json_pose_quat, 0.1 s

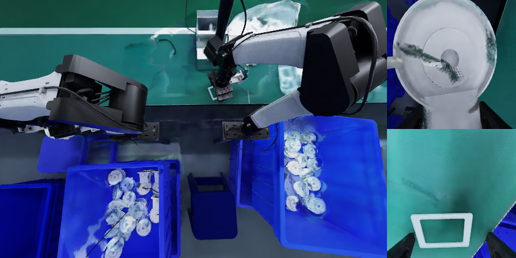R 186 -128 403, -2 0 -100, -95 -32 2, 90. L 26 436 493, 12 28 -95, 95 25 19, 68. Camera -90 -5 961, 17 -1 -98, -1 -100 1
{"right": {"position": [0.186, -0.128, 0.403], "rotation": [0.006, 0.812, -0.584, -0.007], "gripper": 0.090}, "left": {"position": [0.026, 0.436, 0.493], "rotation": [0.037, -0.593, -0.791, -0.148], "gripper": 0.068}}

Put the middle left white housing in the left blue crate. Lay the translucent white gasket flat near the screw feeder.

{"right": {"position": [0.187, -0.131, 0.438], "rotation": [-0.002, 0.812, -0.583, -0.003]}, "left": {"position": [-0.013, 0.438, 0.490], "rotation": [0.045, -0.558, -0.815, -0.149], "gripper": 0.027}}
